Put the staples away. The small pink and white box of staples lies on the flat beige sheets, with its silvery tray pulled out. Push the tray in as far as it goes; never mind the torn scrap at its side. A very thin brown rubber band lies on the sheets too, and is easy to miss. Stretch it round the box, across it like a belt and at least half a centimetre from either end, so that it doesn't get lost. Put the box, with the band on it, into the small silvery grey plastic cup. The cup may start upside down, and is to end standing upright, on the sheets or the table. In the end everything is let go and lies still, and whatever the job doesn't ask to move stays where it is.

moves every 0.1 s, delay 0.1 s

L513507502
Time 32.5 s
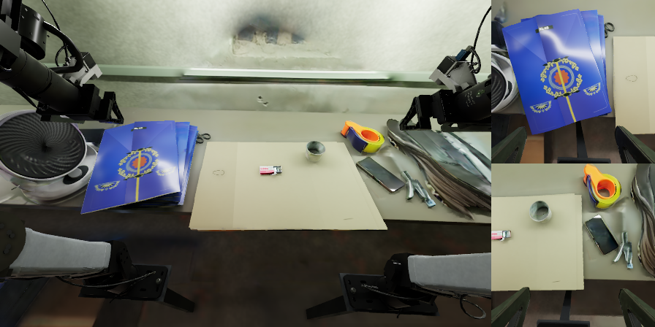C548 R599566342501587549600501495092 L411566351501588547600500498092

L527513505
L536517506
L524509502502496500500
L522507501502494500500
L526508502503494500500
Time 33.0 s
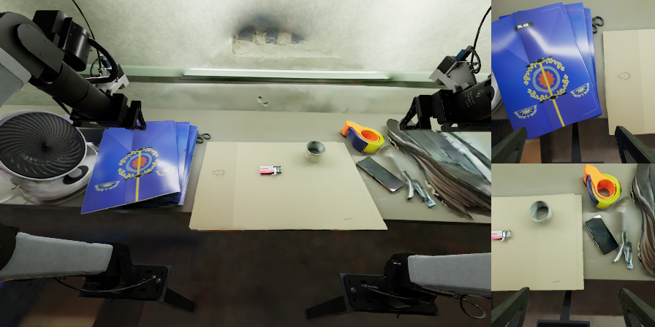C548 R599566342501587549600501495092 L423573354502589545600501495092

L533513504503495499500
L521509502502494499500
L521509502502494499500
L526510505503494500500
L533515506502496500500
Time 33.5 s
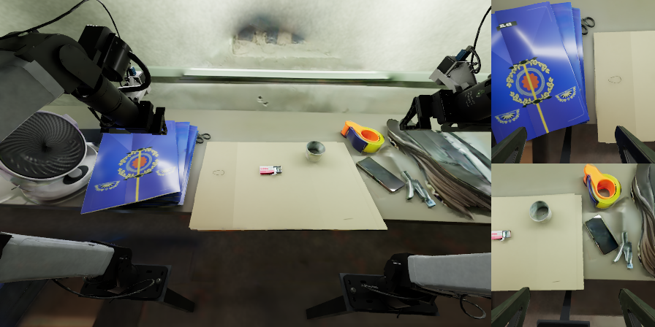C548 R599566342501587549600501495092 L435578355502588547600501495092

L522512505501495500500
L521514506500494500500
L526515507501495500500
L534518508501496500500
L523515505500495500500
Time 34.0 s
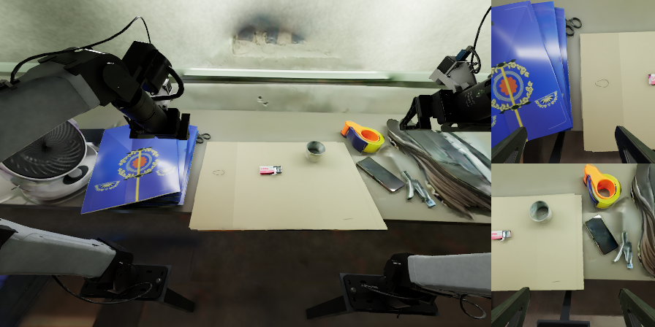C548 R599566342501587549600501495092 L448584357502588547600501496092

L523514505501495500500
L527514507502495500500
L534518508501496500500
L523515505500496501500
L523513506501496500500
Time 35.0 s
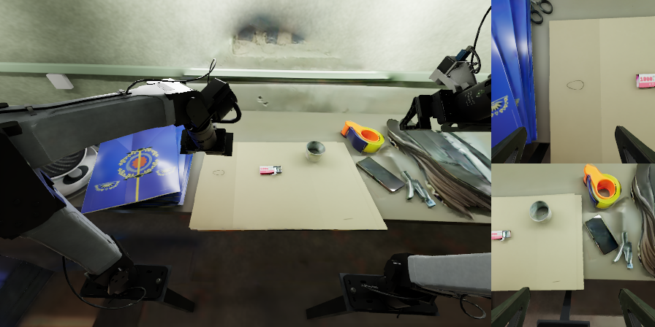C548 R599566342501587549600501495092 L472601360497590544600504498092

L540505513505497497500
L529504510504497498500
L529505511504497498500
L533503512505497498500
L542507513504497498500
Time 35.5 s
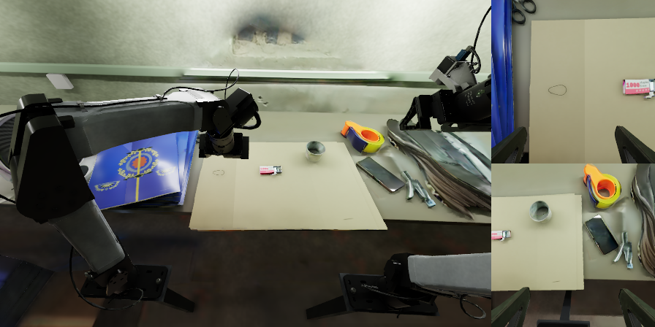C548 R599566342501587549600501495092 L485606362498589546600503499092

L531505510503497498500
L530506510504497498500
L533504512505497497500
L542508513505498498500
L531506509503498498500
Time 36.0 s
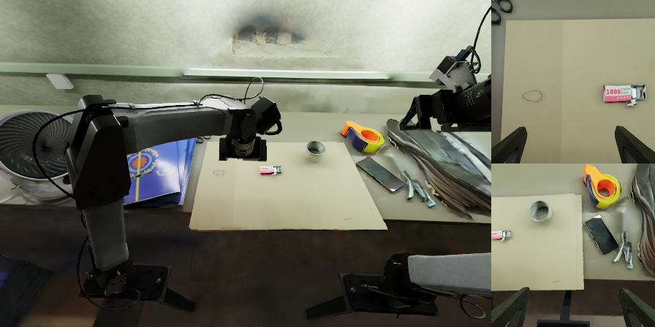C548 R599566342501587549600501495092 L499613365497588547600503500092

L531507509503497498500
L534506511504497498500
L539509511504498498500
L529509506502498499500
L524508506502498500500
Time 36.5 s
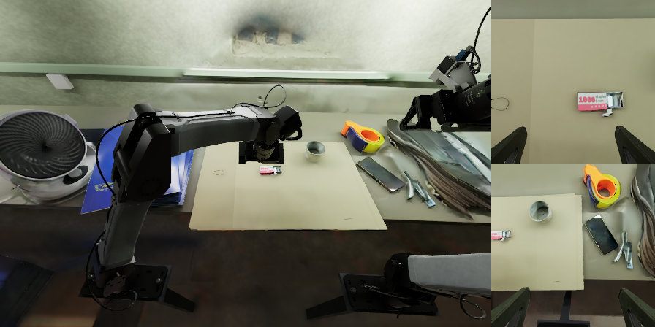C548 R599566342501587549600501495092 L511620367497588547600503500092

L523503507503498499500
L523502507504498498500
L520503505503498499500
L516502505502498499500
L514501505503498499500
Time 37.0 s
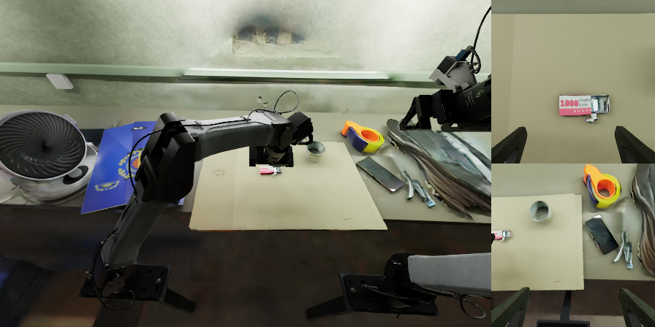C548 R599566342501587549600501495092 L518623369497588547600503501092

L512500504503499499500
L512500503
L512501503
L512501504
L510501503
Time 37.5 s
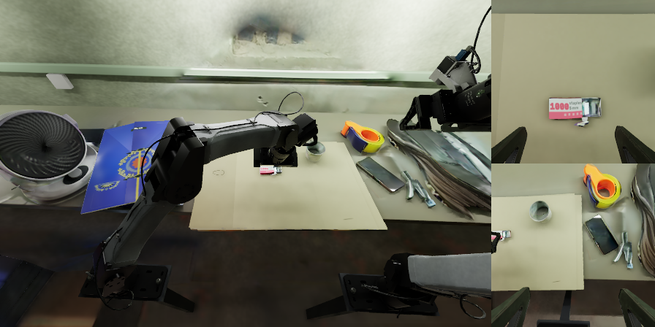C548 R599566342501587549600501495092 L521624369497588548600502501092

L507499502
L505497502
L505496502
L505496502
L505497502
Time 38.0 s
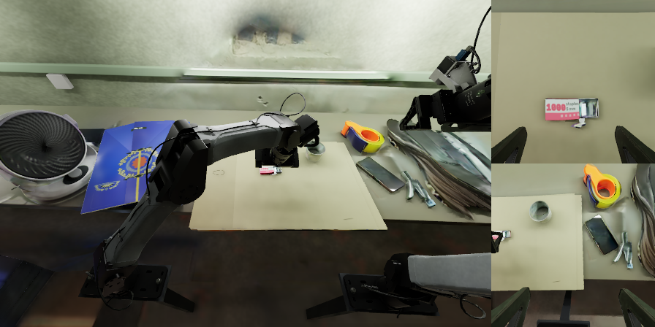C548 R599566342501587549600501495092 L522624370497588548600502501092

L503499501
hold
hold
hold
hold
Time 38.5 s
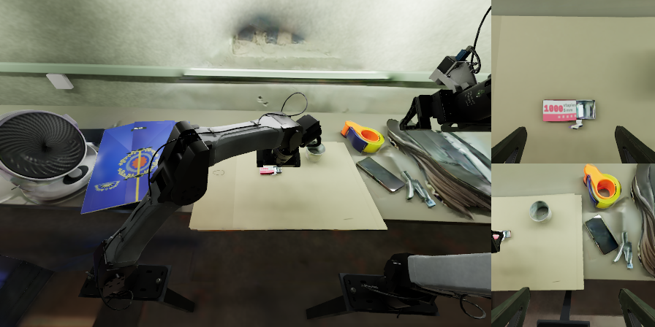C548 R599566342501587549600501495092 L523624370497587550600502502092

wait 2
L499507502
L499514505
L497520506
L493525504498500503500
L491526502497500504500
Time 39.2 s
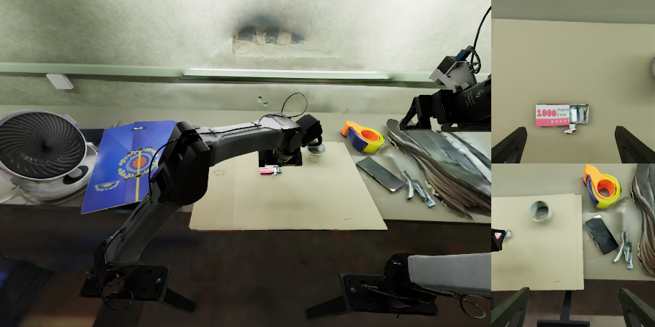C548 R599566342501587549600501495092 L525626371500586551600499502092

L491520502497500503500
L491517502498501503500
L491516503
L490517504498501503500
L490517504498501503500
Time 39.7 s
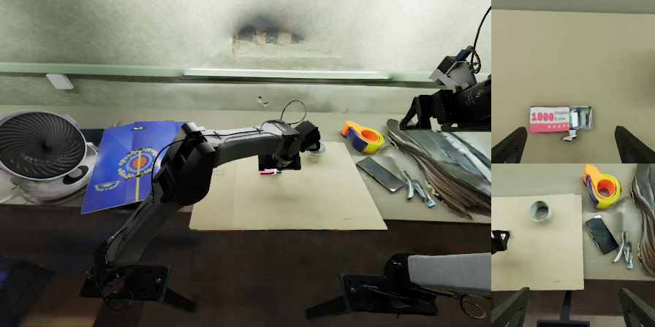C548 R599566342501587549600501495092 L525630372499586551600500502092

L489517504498500503500
L489516503497501503500
L490514502497501503500
L491511501498501503500
L492511501498501503500
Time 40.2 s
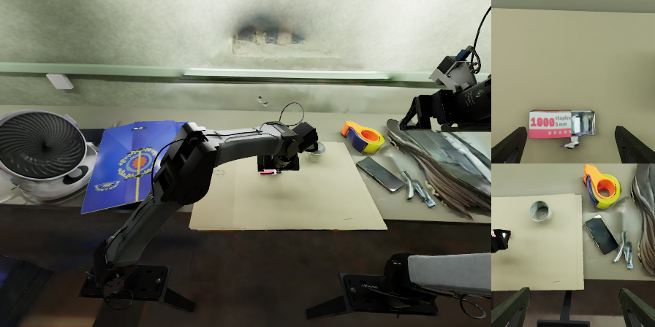C548 R599566342501587549600501495092 L524631373499586551600500502092

L492511500497501503500
L492511500498501503500
L493509500498501502500
L496505500
hold
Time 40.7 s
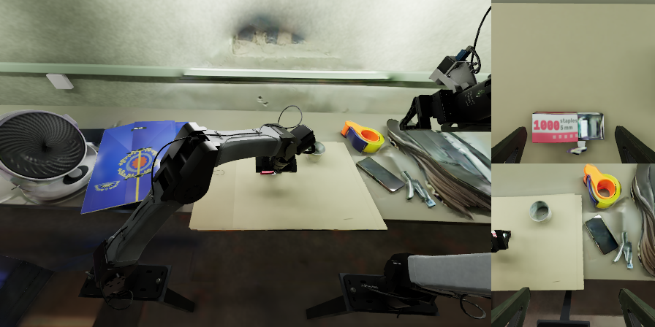C548 R599566342501587549600501495092 L522634373497586550600502502092

hold
hold
hold
hold
hold
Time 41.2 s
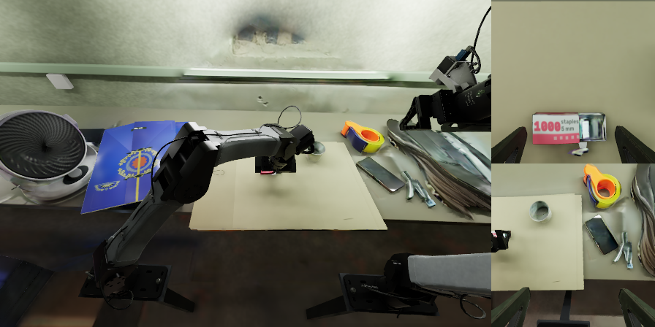C548 R599566342501587549600501495092 L522635373497587549600502501092

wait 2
L500502501
L499504502
L498506501
L497506502
L498506502
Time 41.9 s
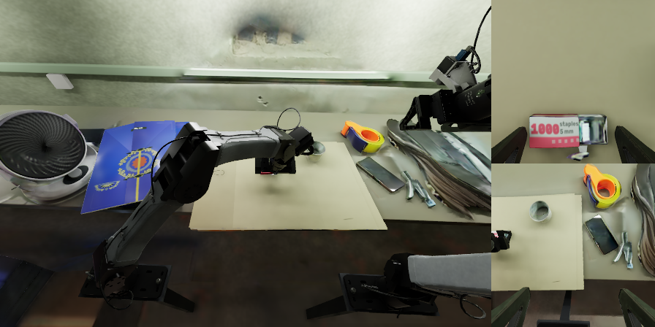C548 R599566342501587549600501495092 L522637373498587550600502501092

L498506502
L498505501
L498504500
L499501501
hold
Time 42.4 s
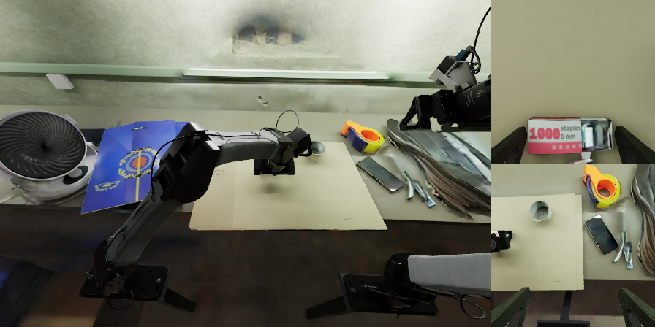C548 R599566342501587549600501495092 L522638373498587550600502501092

hold
L500500501500500500460
L500500501500500500460
L501500500500500500479
L501500500500500500495
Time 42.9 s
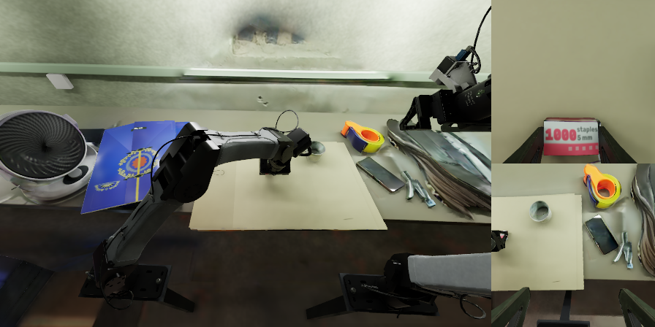C548 R599566342501587549600501495092 L522638373498587550600502501055

hold
hold
L501500500500500500506
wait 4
R488508506501493501500 L501500501500500500514
R477517511502485502500 L501500500500500500511
R477516509501485502500 L500500500500500500506
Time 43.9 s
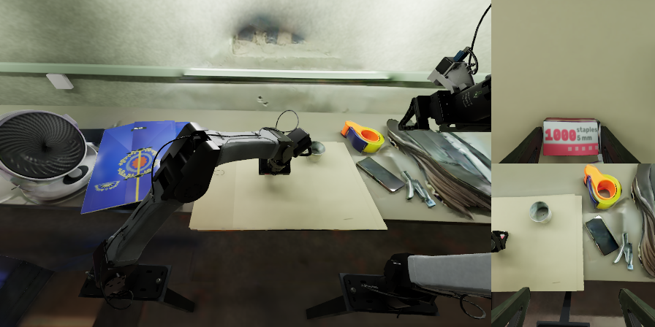C548 R598567343500587549600502497092 L522638373498587549600502501063

R471514508502482503494 L499487500
R467514511505479503494 L499475500
R471512508504482503500 L501474502
R471513507503481503500 L488477502497500497491
R469512509504480503500 L472481500492501498491
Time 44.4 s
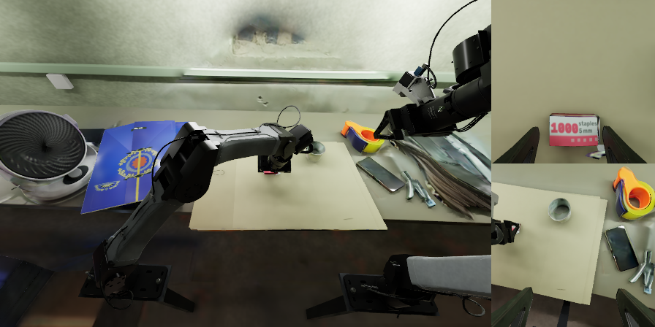C548 R588576348487586549598504519087 L521635373496588548600504501062

R470512508503481503500 L468480499490501498500
R471513507503481503494 L464476498489501497490
R471515510503481503494 L463477495488502496490
R470518510502480503500 L462480491487503496500
R469519510501480503500 L461481492487504496490
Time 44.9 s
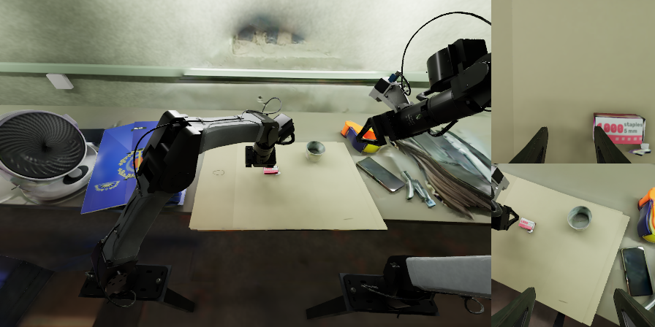C548 R578582353474583549592505540082 L505633374494595532600505502049

R468519510502479503500 L460482492486504496490
R469518509502480503500 L462483491487504496500
R469519508502480504494 L462483491487504495491
R468519509502479504494 L462483490486504495491
R469519508501479504500 L463483490487504495495
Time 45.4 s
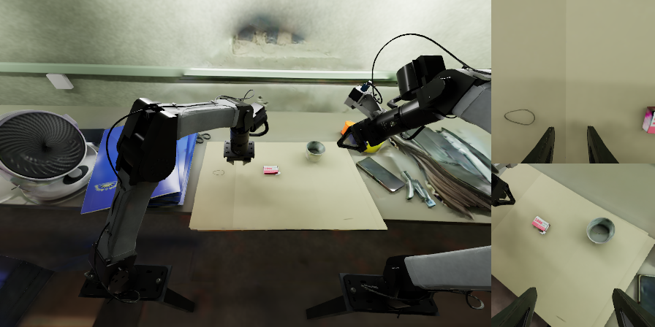C548 R568589358462581544581506559077 L487631373495599512600505501031

R465521509502477504500 L469489492489504495495
R462522511503476504500 L475495492490505495495
R469517507502480504500 L485496491493504496500
R469518506502479504494 L493504491496504496500
R467519509503478504494 L499513491497503497500
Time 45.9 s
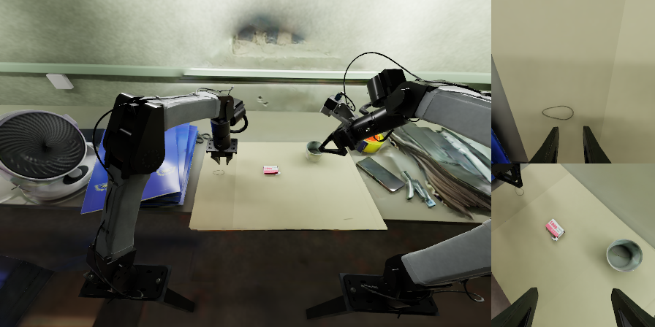C548 R558597363451580535566507575075 L477631373496600500600504499027

R470515507503480504500 L500511492498502498500
R469515509503479504500 L500504494
R466511514506478505500 L499502494
R469506514506481505500 L499501494
R468508513506479506494 L499500495
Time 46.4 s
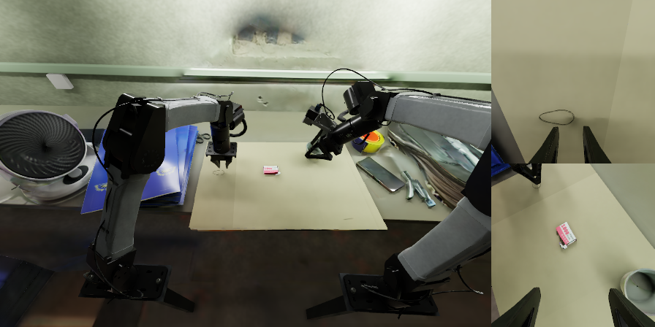C548 R547609366442578521545509589072 L476634372497600498600503497027

R465507516507477506494 L499500495
R470504514507481506500 L499500495
R469510510506480506500 L500498496
R469512511506479506500 L500496498
R473508510506483506500 L501494500
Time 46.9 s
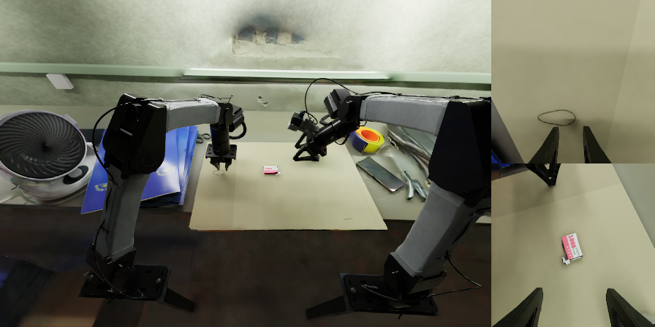C548 R539614370436576511526508596066 L476636370497600496600503496027

R476513504505485505500 L500494501
R479511502505487505500 L501493502
R479513503504488505500 L500495501
R483508503503491505500 L500497501
R485505504503492505500
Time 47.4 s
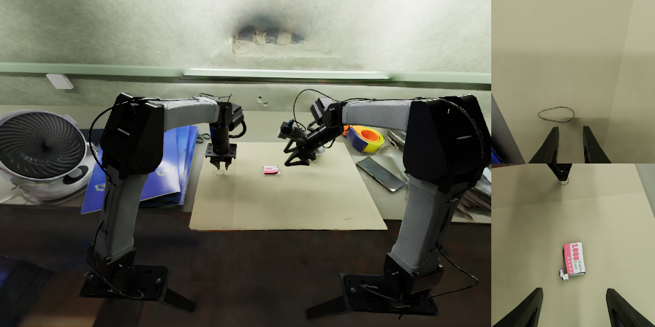C548 R533623371433574503511506599066 L476634370498600497600502496027

R486502504504492505500
R485504504504492504500
R486505503503493504500
R486503504503494504500
R487502504503494504500
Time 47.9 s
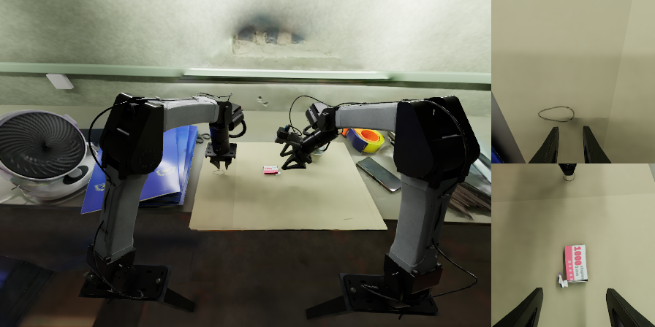C548 R531627371432574499505505600066 L476634370498600498600502496027

R487502504503494504500
R487502504503494505500
R489500504503495504500
R490497503502496504500
R490495503502497504500
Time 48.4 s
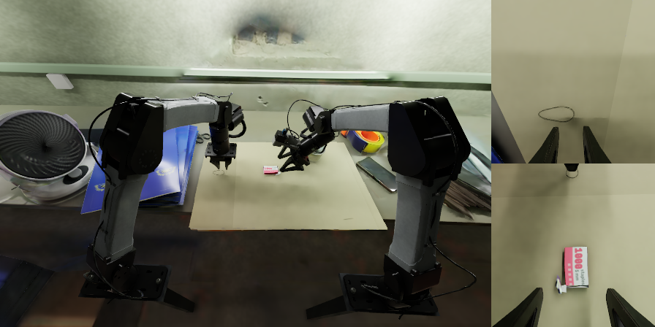C548 R529630371432573498502505600066 L476634370498600498600502496027

R491495504502497504500
R491495504502497504500
R491495503502497504500
R493496502501497503500
R495498501
R498499501
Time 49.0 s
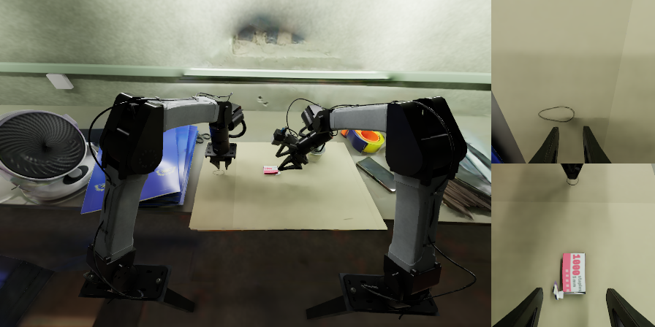C548 R527629372430571498499502600066 L476634370498600498600502496027

hold
hold
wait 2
R495506498 L500505499500501500500
R490511497 L500510499500502500500
R489513495 L499511498
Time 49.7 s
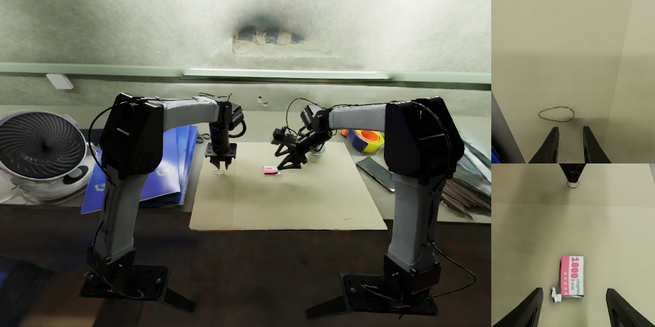C548 R526629373429571497498501600066 L477634371499600498600501496027

R493516494497502499500 L497514495
R498519493496503498500 L497514495
R500520493496503498500 L498514495
R502518492496502498500 L498512495
R502517493496502498500 L497511495
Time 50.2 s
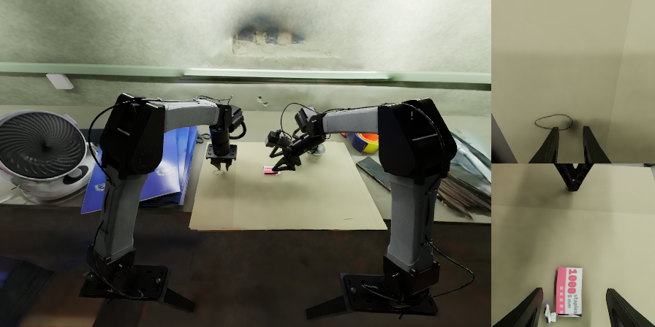C548 R522631373428570498497499600066 L477636371499600499600501495027

R503517494497502498500 L498510495
R502519494496502498500 L498509495
R502518493496502498500 L498509495
R503515493496502498500 L498509495
R503512493497502498500 L498508496
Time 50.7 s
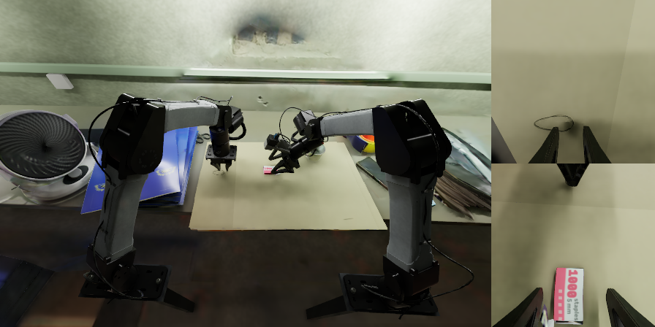C548 R522635373428570498497500600066 L476637371499600499600501495027

R503510494497502498500 L499506497
R504510493497502498500 L499505498
R504509493497502498500 L500504499
R504509494497502498500 L500503499
R503506496498501498500 L500503499
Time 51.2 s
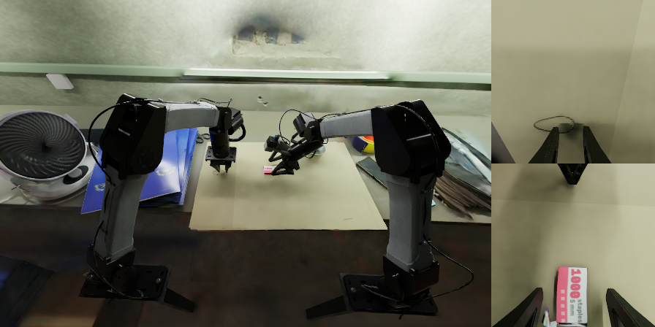C548 R522637371429570497498502600066 L476638370499600498600501495027

R502503499 L500503499
R502502499 L500502499
R501502499
hold
hold
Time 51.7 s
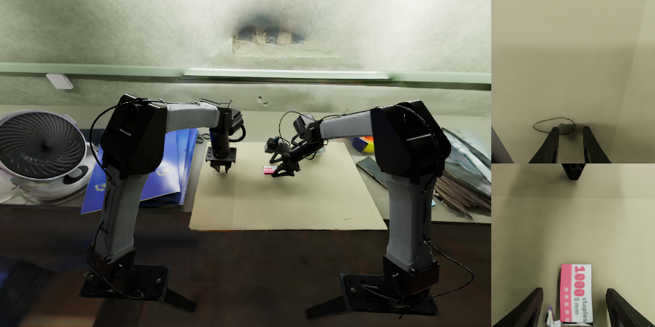C548 R522637371430571497499503600066 L476639370498600498600502495027

hold
L500502500
L500504500500501500500
L500506500
L500507499
L500504499
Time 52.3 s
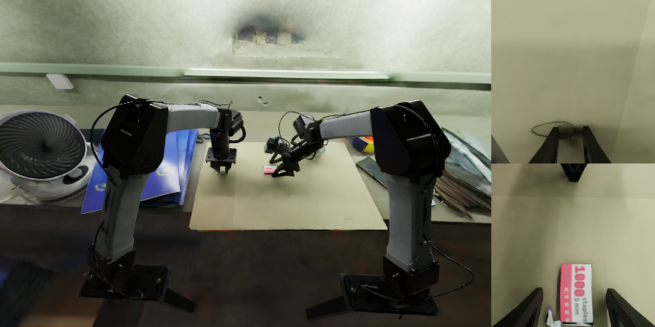C548 R522637371430571497499503600066 L476640370498600498600501494027

L500504499
L500504499
L500504499
L500504499
L499504499
L499504499
L499504499
R500499500500500500460 L500504499499500500473
R500499500500500500460 L500504499499500500474
R500499500500500500476 L498504498499500501493
